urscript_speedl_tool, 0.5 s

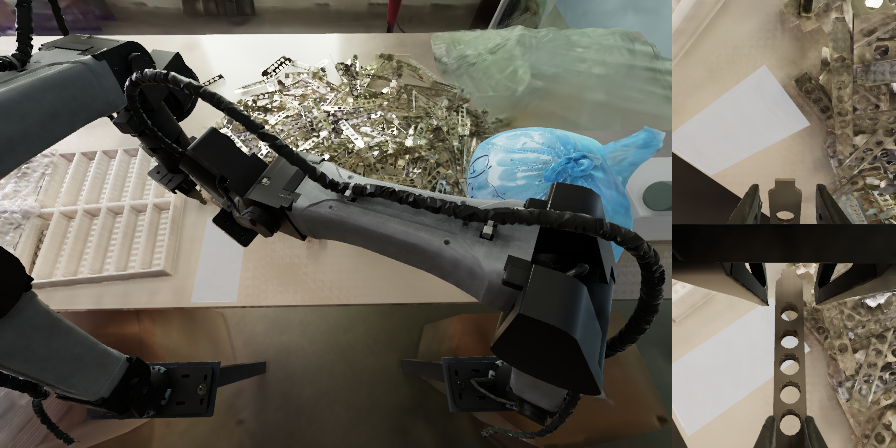R -170 442 225, -48 82 32, 56 0 83, 18. L -242 449 276, 8 99 -8, 56 2 83, 36. Camera 568, 0 91 42, 100 0 0

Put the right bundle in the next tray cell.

speedl(in_tool([0.000, 0.000, 0.000, 0.00, 0.00, 0.00]), a=5) # right
rq_move(248) # right
speedl(in_tool([0.000, 0.000, -0.003, -0.01, 0.01, 0.00]), a=5) # left
rq_move(156) # left
